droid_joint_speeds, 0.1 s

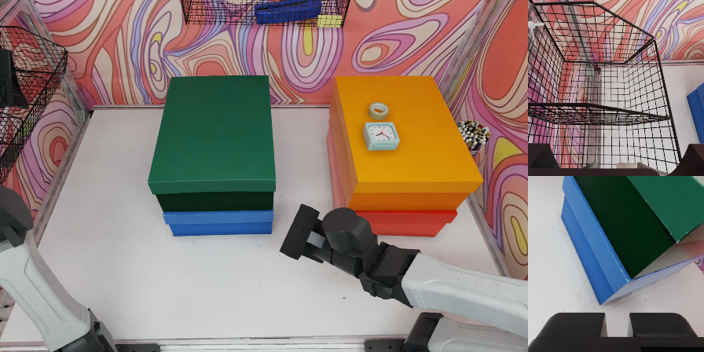R joints 49 64 24 9 5 -29, 237 -89 101, 64 59 -50, 77 -44 46, 0. L joints 30 117 143 -76 21 25, 417 495 313, 69 -1 -72, -3 -100 -2, 46. Camera -110 3 768, 60 -1 -80, -2 -100 1

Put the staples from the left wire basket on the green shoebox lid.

[0.00, 0.00, 0.00, 0.00, 0.00, 0.00, 1.00, 0.02, -0.05, -0.25, 0.10, 0.00, 0.03, 0.38]
